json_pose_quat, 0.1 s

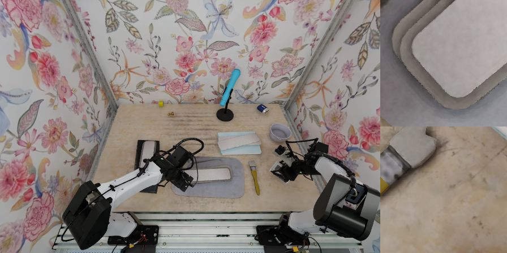R 270 -346 73, 40 40 -82, 70 -71 0, 64. L 217 121 83, 27 -17 -95, -61 -79 -3, 90. Camera -124 67 863, 64 1 -77, 0 -100 -1
{"right": {"position": [0.270, -0.346, 0.073], "rotation": [0.114, -0.883, -0.363, -0.275], "gripper": 0.064}, "left": {"position": [0.217, 0.121, 0.083], "rotation": [0.038, 0.933, -0.320, 0.159], "gripper": 0.090}}

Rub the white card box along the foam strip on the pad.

{"right": {"position": [0.268, -0.345, 0.031], "rotation": [0.119, -0.885, -0.362, -0.269], "gripper": 0.053}, "left": {"position": [0.230, 0.069, 0.075], "rotation": [0.018, 0.866, -0.493, 0.084], "gripper": 0.092}}
